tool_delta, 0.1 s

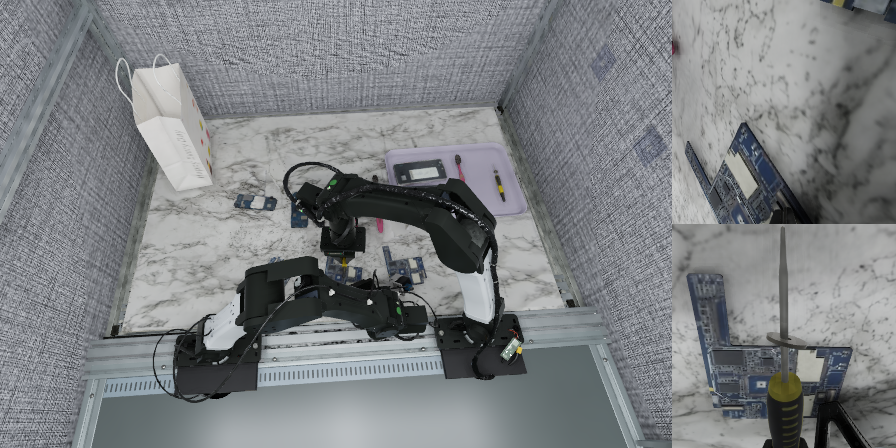R 5 829 356, 4 99 -15, 100 -5 -6, 8. L 40 887 302, -18 70 70, 34 71 -62, 0. Camera 902, -2 88 48, 100 2 0

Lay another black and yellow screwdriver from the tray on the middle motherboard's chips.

R497484496505501506492 L497503502498499500500
